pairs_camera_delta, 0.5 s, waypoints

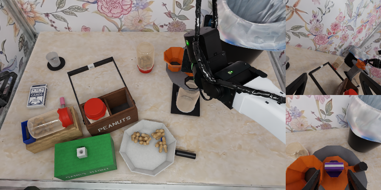R 167 -126 603, 14 -47 87, 99 13 -9, 48. L -374 -52 562, 53 -77 36, 68 12 -73, 92. Camera 710, -2 -51 -86

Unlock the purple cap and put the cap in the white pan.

R: position x=+2 y=-12 z=+11 rotation rx=+1.0 ry=+0.3 rz=-0.3 grip=-1 | L: position x=+0 y=+0 z=+0 grip=-1
